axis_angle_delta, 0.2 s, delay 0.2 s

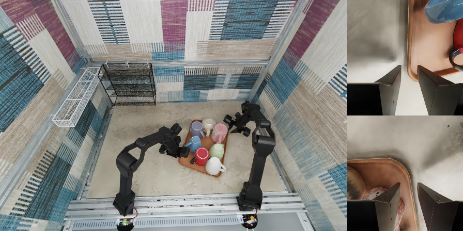R 434 -341 34, 3 35 -93, -51 -80 -32, 23. L 258 29 30, -17 -32 -93, -34 -87 36, 21. Camera -121 43 897, 64 0 -77, -2 -100 -2

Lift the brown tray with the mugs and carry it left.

right position: 0.0 0.3 -0.7; rotation: 0.52 0.66 -0.55 0.3; gripper: 2.2
left position: -0.1 -0.1 -0.5; rotation: 0.28 0.95 -0.09 0.1; gripper: 2.1
